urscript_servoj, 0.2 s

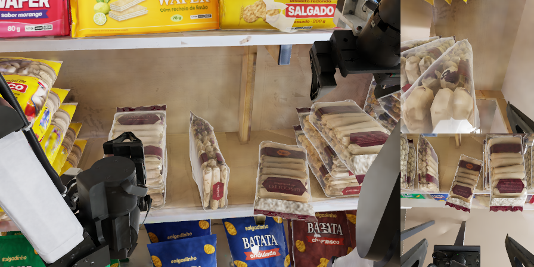R joints -22 64 93 -91 -11 -19, 197 -270 319, 50 1 -86, 2 -100 0, 92. L joints -53 91 13 74 -52 -93, 294 60 153, 100 -1 -3, 3 2 100, 90. Camera -249 -23 534, 85 -7 -52, -8 -100 0
servoj([-0.3769, 1.1090, 1.6160, -1.5934, -0.1928, -0.3388]) # right
rq_move(0) # right
servoj([-0.9280, 1.5817, 0.2303, 1.2910, -0.9066, -1.6314]) # left
rq_move(4) # left

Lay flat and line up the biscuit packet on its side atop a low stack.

servoj([-0.9291, 1.6371, 0.2229, 1.3490, -0.9158, -1.6250]) # left
rq_move(0) # left
